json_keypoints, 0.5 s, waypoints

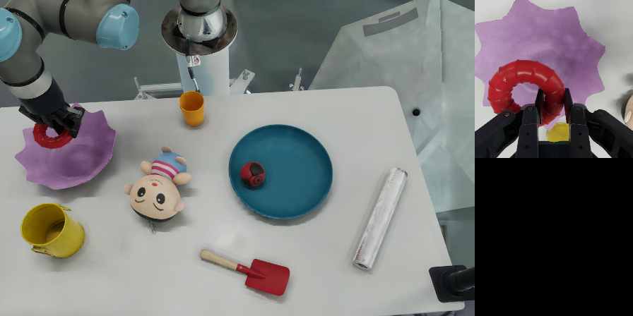R 534 -65 134, 1 0 -100, -26 97 0, 30. Camera 792 470 887, -42 -18 -89, -41 91 1
{"arm": {"points": [533.3, -64.8, 253.8, 540.3, -88.8, 133.9, 527.6, -40.8, 133.8]}}

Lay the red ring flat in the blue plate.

{"arm": {"points": [536.1, 126.0, 257.2, 542.3, 117.8, 137.3, 530.5, 134.2, 137.2]}}
